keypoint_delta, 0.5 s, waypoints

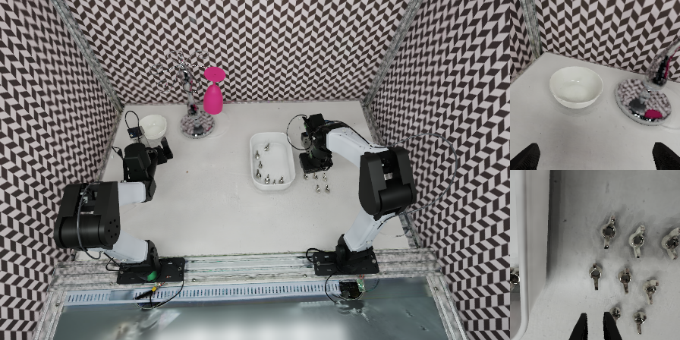R 209 817 511, -4 99 13, 97 1 23, 15. L -356 749 575, -14 31 94, 97 -16 20, 91. Camera 891, 1 85 53, 100 -1 0

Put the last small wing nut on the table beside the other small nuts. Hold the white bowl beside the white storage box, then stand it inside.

R449451512490499503500501500 L464473551479567481512604420
